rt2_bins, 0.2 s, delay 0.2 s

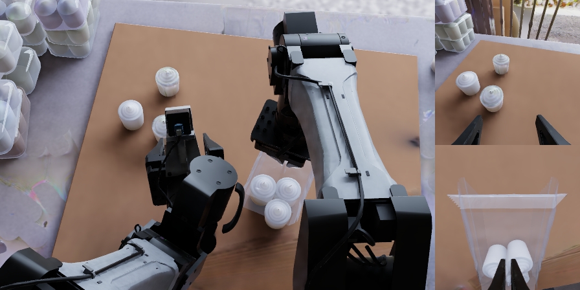R 390 -95 84, -2 0 -100, -30 -95 1, 8. L 397 59 86, 89 20 -42, 23 -97 1, 61. Camera 54 -27 806, 43 5 -90, 11 -99 0

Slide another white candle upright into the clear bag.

0 128 128 128 128 128 128 255 135 132 129 129 128 135 88
